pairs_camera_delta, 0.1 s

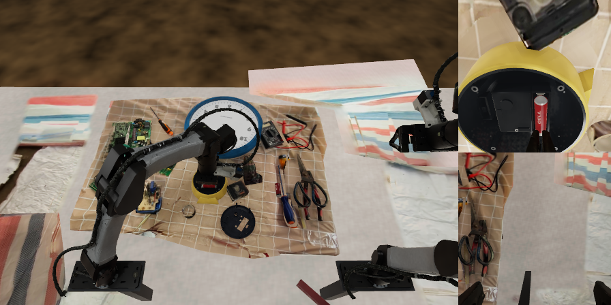R 478 -27 703, 0 10 99, 100 -3 1, 93. L -70 99 915, -3 57 82, -5 82 -57, 4. Camera 876, 1 -56 -83

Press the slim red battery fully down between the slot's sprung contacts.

R: position x=+0 y=+0 z=+0 | L: position x=+0 y=+4 z=+4 rotation rx=-0.1 ry=+0.2 rz=-0.1 grip=-1
